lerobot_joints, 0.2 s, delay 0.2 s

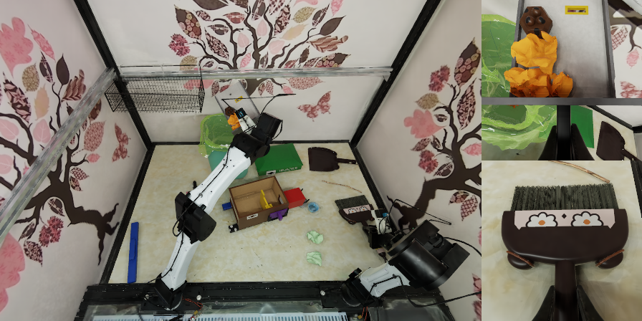R joints -59 89 25 -2 -45 -57, 233 -460 13, 75 12 -65, 16 -99 -1, 22. L joints -40 127 141 -52 -38 -54, 494 13 319, 87 7 -48, 29 -87 40, 12. Camera -124 62 889, 64 0 -76, -2 -100 -1
{"right_j1.pos": -58.5, "right_j2.pos": 88.7, "right_j3.pos": 24.9, "right_j4.pos": -2.5, "right_j5.pos": -44.7, "right_j6.pos": -57.1, "right_grip.pos": 24, "left_j1.pos": -40.1, "left_j2.pos": 127.3, "left_j3.pos": 140.9, "left_j4.pos": -51.8, "left_j5.pos": -37.9, "left_j6.pos": -53.9, "left_grip.pos": 13}

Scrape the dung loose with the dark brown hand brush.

{"right_j1.pos": -58.5, "right_j2.pos": 88.7, "right_j3.pos": 24.9, "right_j4.pos": -2.5, "right_j5.pos": -44.7, "right_j6.pos": -57.1, "right_grip.pos": 0, "left_j1.pos": -40.1, "left_j2.pos": 127.6, "left_j3.pos": 141.7, "left_j4.pos": -52.7, "left_j5.pos": -37.4, "left_j6.pos": -53.7, "left_grip.pos": 0}
